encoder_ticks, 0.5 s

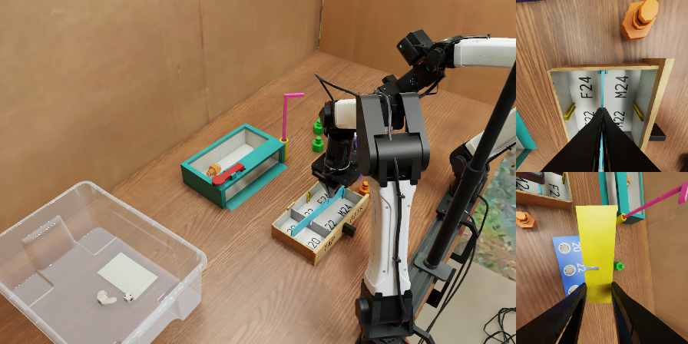R joints -20 65 46 -41 -27 -97, 281 -272 165, 57 27 -78, 82 -18 54, 33. L joints -47 115 83 -54 1 48, 257 -34 57, 1 -5 -100, -100 9 -2, 2. Camera -44 666 779, 46 -60 -66, -79 -61 0
1820,2784,2567,1579,1743,943,33,1511,3359,2988,1432,2063,2590,2

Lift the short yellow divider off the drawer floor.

1820,2784,2567,1579,1743,943,27,1513,3367,3039,1377,2068,2591,0
